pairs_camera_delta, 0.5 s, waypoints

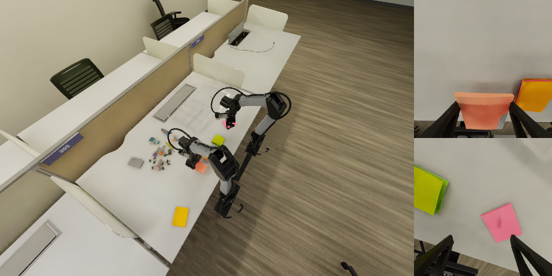R 161 -113 1192, -12 51 85, 4 -85 52, 93. L -76 168 1031, 3 55 83, 48 -74 47, 74. Camera 1016, 0 -54 -84

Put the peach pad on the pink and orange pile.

R: position x=+38 y=-43 z=+33 rotation rx=-0.3 ry=-6.2 rz=-20.8 grip=+1 | L: position x=+41 y=-66 z=+29 rotation rx=+0.8 ry=-1.2 rz=+1.0 grip=-12
